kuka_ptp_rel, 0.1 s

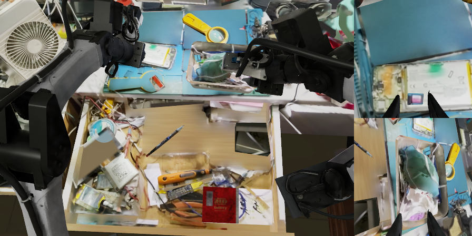R joints 14 66 38 -24 -10 -51, 291 -206 105, 55 32 -77, 81 -43 40, 31. L joints -28 134 104 -30 5 8, 496 32 24, 41 -31 -86, -60 -80 0, 35. Camera -3 5 700, 37 -3 -93, -30 -95 -9

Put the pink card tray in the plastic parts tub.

R: GRIP(30.2)
L: PTP_REL {A1 0.02, A2 -0.63, A3 0.22, A4 0.10, A5 0.04, A6 -0.01}
L: GRIP(36.4)
